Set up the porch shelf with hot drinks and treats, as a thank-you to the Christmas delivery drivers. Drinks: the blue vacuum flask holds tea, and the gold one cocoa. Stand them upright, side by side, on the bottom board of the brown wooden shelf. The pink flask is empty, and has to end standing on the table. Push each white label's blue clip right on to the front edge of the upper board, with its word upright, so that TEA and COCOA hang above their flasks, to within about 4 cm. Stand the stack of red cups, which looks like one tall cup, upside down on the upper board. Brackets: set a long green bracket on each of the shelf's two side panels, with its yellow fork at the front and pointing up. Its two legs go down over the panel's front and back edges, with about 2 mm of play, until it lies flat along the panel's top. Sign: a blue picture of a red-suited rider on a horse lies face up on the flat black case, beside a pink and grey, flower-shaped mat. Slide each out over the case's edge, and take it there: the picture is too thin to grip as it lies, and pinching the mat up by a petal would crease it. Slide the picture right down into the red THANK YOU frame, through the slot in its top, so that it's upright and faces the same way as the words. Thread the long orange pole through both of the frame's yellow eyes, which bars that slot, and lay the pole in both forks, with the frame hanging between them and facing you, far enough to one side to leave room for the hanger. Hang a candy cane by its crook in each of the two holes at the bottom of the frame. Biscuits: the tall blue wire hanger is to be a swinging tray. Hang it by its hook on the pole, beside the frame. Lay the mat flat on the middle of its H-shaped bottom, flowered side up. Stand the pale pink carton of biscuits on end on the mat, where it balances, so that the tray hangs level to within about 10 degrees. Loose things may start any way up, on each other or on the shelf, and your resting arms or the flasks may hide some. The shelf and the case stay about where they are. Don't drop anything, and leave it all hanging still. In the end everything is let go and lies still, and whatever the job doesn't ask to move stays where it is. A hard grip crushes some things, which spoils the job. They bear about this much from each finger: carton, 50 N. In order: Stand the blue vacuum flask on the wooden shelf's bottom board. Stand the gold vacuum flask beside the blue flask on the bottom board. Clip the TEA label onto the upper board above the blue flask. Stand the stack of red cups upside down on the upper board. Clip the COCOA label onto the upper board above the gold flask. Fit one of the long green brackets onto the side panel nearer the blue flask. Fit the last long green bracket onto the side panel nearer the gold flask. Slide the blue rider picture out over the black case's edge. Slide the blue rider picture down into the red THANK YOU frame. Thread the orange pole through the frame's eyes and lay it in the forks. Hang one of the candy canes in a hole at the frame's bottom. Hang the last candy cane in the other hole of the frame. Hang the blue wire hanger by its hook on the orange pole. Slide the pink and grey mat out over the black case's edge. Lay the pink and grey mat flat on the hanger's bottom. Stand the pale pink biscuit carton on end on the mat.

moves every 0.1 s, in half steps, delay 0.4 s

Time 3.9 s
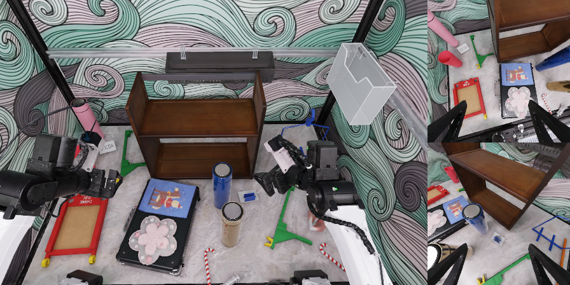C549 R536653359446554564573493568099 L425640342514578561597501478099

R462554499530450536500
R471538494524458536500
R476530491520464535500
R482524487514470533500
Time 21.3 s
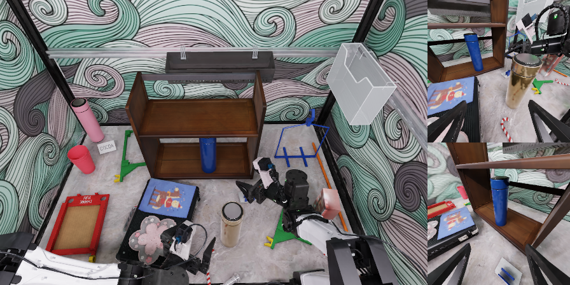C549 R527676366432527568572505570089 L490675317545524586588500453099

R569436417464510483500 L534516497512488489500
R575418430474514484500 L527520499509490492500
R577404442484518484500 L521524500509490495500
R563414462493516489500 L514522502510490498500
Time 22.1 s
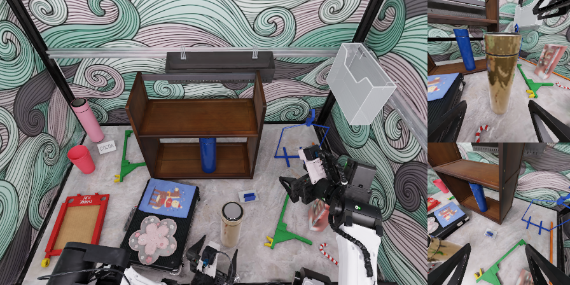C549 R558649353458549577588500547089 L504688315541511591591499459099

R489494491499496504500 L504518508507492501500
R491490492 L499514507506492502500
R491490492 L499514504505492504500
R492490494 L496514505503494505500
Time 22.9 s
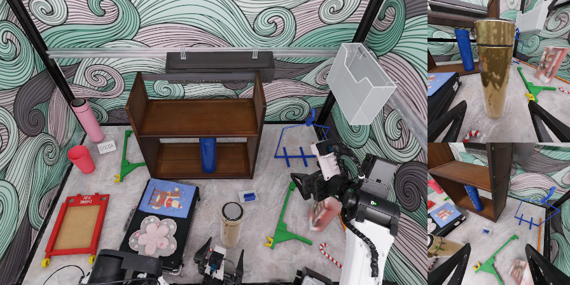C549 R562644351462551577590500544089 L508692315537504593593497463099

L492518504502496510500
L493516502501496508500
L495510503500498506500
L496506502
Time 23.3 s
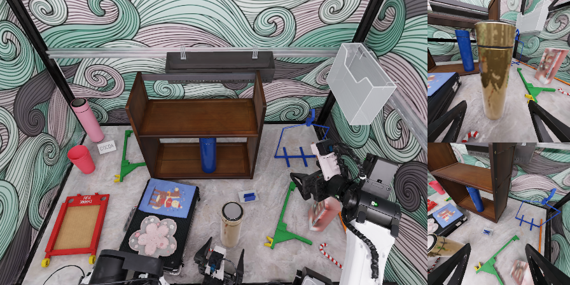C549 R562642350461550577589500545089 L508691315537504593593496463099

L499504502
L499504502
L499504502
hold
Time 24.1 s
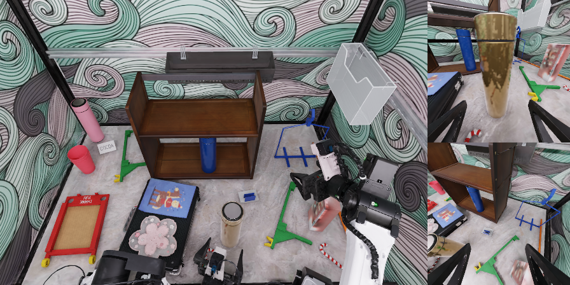C549 R562642350461550577589500545089 L508693315536504593593500464099

L508500512501502498500
L517500530502506501500
L526498543503508500500
L530494554501508498500
L535492555503506497500
L531492547501506496500
L529490537501504496500
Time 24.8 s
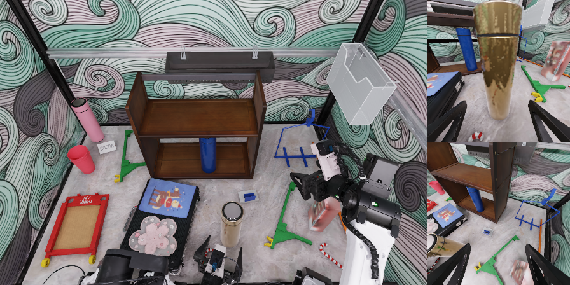C549 R562642350461550577589500545089 L507695319534505594594502465099

L523490522501504496500
L519488511501506496500
L516492503501506498500
L513492500501506498500
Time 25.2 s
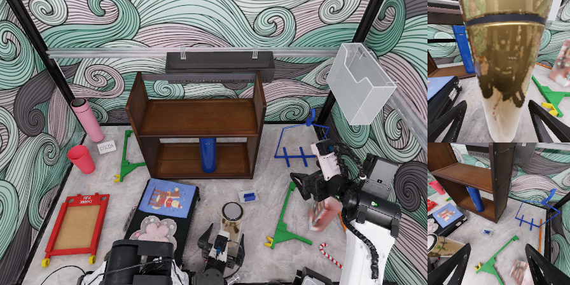C549 R562642350461550577589500545089 L510696329533505594594503467099

L511492499
L511492499
L510492501
L510492501
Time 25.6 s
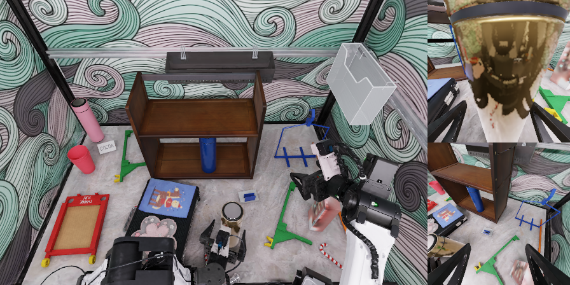C549 R562642350461550577589500545089 L511695331533505594594502467099

L508492499503502497460
L507492498501502496460
L504496498500502497460
L501496498500500497460
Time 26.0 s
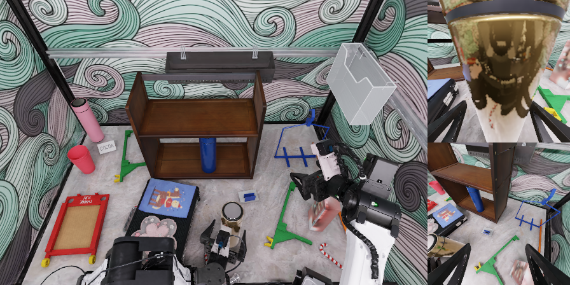C549 R562642350461550577589500545089 L511695331534505594594502466099

L500496500500500497460
L500496500500500497460
hold
hold
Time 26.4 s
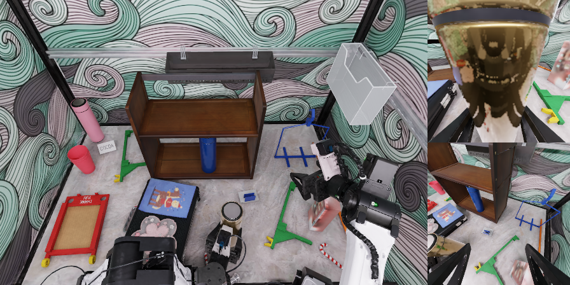C549 R562642350461550577589500545089 L512695331535504594594502465064

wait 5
L500494500
L500492500
L500484500500500500490
L500476500500500503490
L497468500499498504490
L496460502498496506490
L495454506496494505490
L493454512496492505490
L494456526493490505490
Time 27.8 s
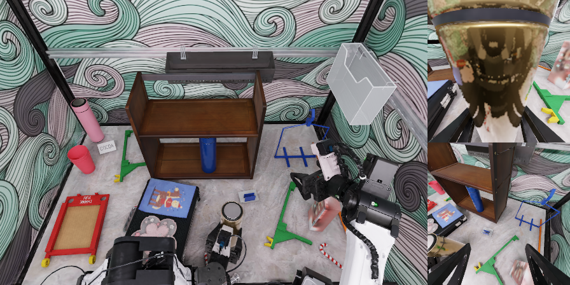C549 R562642350462550577589500545089 L512695331535505594594503465064

L498458537492488504490
L498456556492488501490
L498454564492490501490
L491450579494492500490
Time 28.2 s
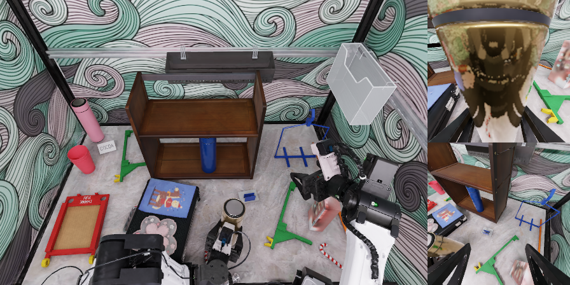C549 R562642350462550578589500545089 L512691331534508594593507465064

L488442589498490499490
L494436607509490489490
L505430619517490483490
L514462624520492480490
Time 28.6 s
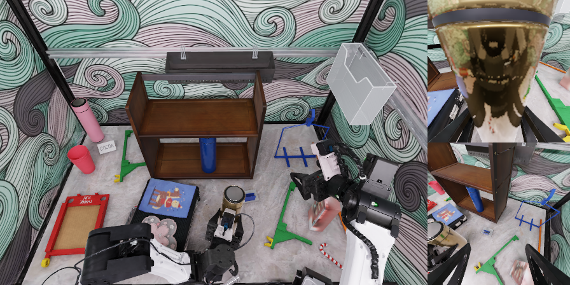C549 R562642350462550578589500545089 L511688340528513595595508471064

L521504625518494481490
L512538594511496491490
L503544568505498497490
L504508532507500495490
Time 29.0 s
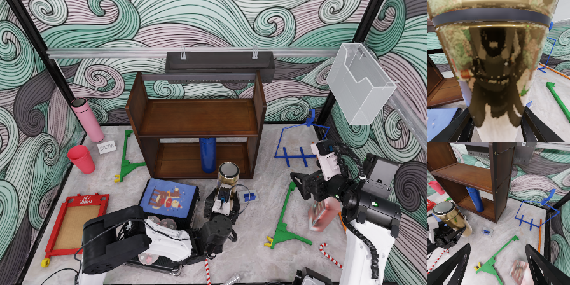C549 R562642350462550578589500545089 L509682358521510597597505478064

L511478515509502489490
L515464507510502488490
L512466505509500489490
L510470503508500491490
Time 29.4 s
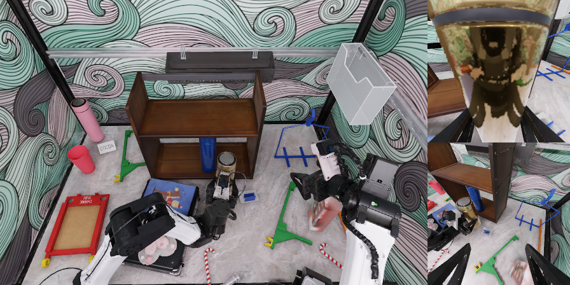C549 R562642350462550578589500545089 L508692374517509598598506483064

L509474502506500492490
L506480502505500494490
L504488501
L503494500
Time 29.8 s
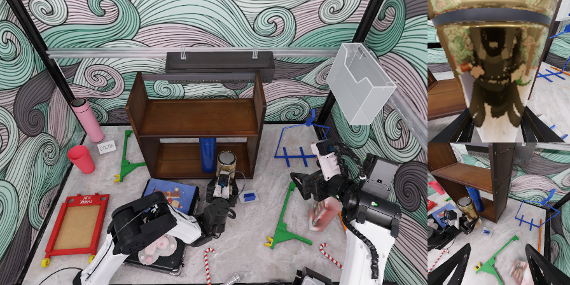C549 R562642350462550578589500545089 L509691375518507598598504482064

hold
hold
hold
hold
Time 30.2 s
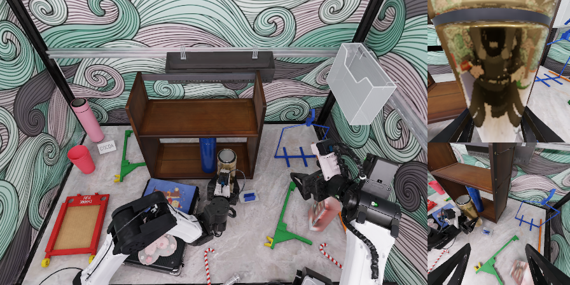C549 R562642350462550578589500545089 L510689375518504598598502482064

L504504508
L509506518
L509508526
L507510532
L499514526
L497514516496500505490
L498514506495502506490
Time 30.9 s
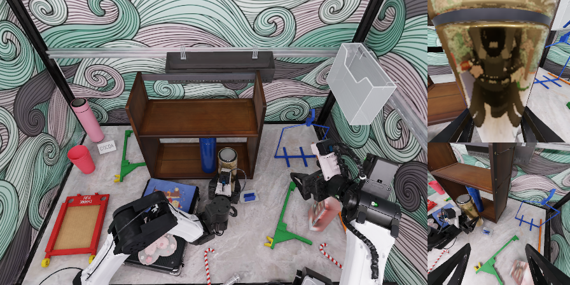C549 R562642350462550578589500545089 L511688376518503598598500482064

L499514504495502506490
L499514504496502505490
L499512504
L499508504
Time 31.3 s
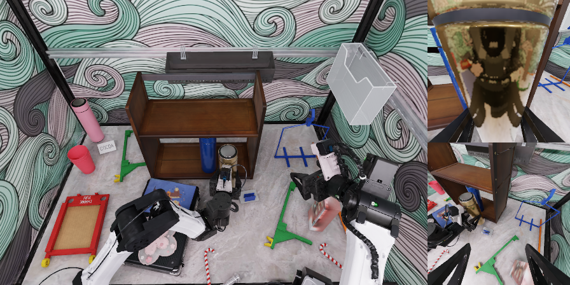C549 R562642350462550578589500545089 L511687379516502599599500484064

L497508503
L497506503
L499504502
hold
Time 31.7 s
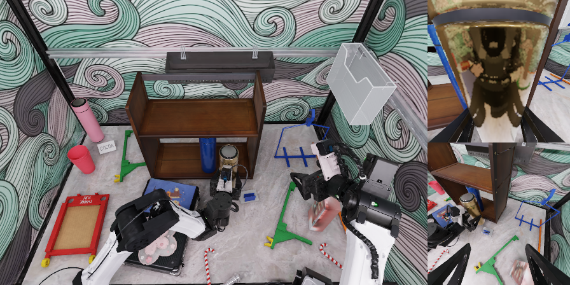C549 R562642350462550578589500545089 L511688379517504598598501483064

L503504505
L507504511499502502490
L515506528497502503490
L521506544496504505490
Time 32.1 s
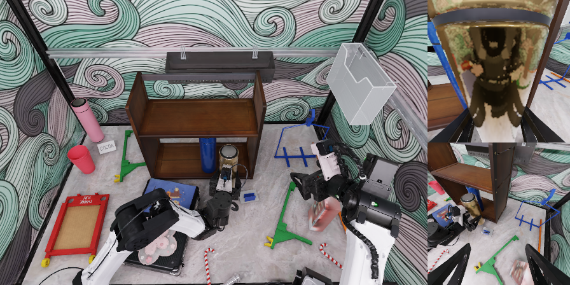C549 R562642350462550577589500545089 L511689380517504598598502482064

L526506556
L525508560
L525506560
L525502560
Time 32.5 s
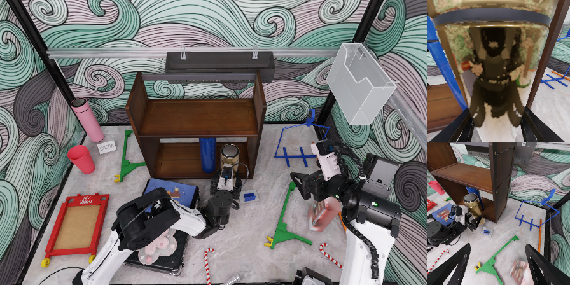C549 R562642350462550577589500545089 L512690382518505598598503482064

L524496559500500500490
L524490559501500498490
L520492548504498498490
L515494538
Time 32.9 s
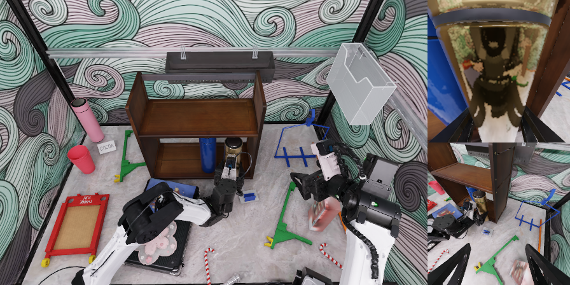C549 R562642350462550577589500545089 L516691393518506598598503482064

L510502522
L508504512
L506502505
L505500504
